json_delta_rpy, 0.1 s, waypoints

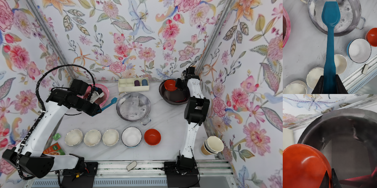R 575 -368 135, 56 19 -81, -16 -93 -33, 6. L 256 182 265, 27 -36 -89, -55 -82 16, 19. Camera -125 -64 872, 64 0 -77, -1 -100 0

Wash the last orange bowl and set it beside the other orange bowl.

{"right": {"position": {"x": -19.9, "y": 20.1, "z": 50.0}, "rotation": {"roll": -2.0, "pitch": -3.8, "yaw": 2.4}, "grip": 0.00}, "left": {"position": {"x": -2.0, "y": 0.0, "z": -2.0}, "rotation": {"roll": 1.1, "pitch": 0.5, "yaw": 4.5}, "grip": 0.00}}
